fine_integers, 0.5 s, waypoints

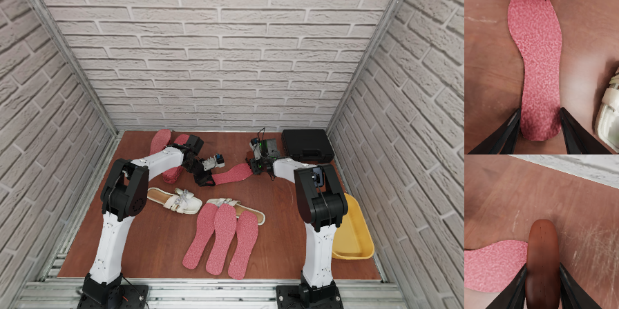R 514 -172 40, 60 24 -76, 38 -92 2, 43. L 441 32 17, 6 -49 -87, -95 -29 10, 56. Camera -52 -57 802, 63 -1 -78, 0 -100 1
51406,-17181,3995,-27848,-5632,-10262,4268,44134,3222,1716,22073,-15841,4958,5579

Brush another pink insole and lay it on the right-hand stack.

51324,-24779,5264,-27979,-5516,-9748,2833,44374,3530,4213,22547,-15257,5407,4502
